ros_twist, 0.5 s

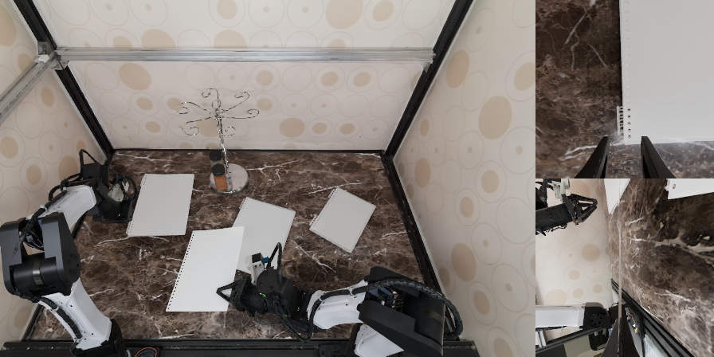R 143 47 102, 27 89 -36, -13 -34 -93, 1. L 391 384 66, 29 0 -96, 0 -100 0, 32. Camera -124 -57 886, 64 -2 -77, -1 -100 1

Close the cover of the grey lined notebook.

right_twist: {linear: {x: 0.000, y: 0.000, z: 0.000}, angular: {x: 0.00, y: 0.00, z: 0.00}}
right_gripper: {position: 0.000}
left_twist: {linear: {x: 0.001, y: 0.000, z: 0.001}, angular: {x: 0.00, y: -0.01, z: 0.00}}
left_gripper: {position: 0.032}
